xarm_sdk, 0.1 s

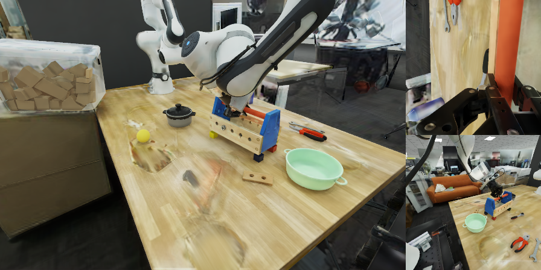R 665 52 141, 3 -71 -70, -3 70 -72, 21. Camera 217 594 426, 69 -53 -49, -61 -79 -1
arm.set_servo_cartesian([665.3, 51.5, 141.2, -134.4, 0.3, -177.7])
arm.set_gripper_position(205)

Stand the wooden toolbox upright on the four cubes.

arm.set_servo_cartesian([663.3, 50.6, 142.2, -134.2, 0.2, -177.4])
arm.set_gripper_position(0)
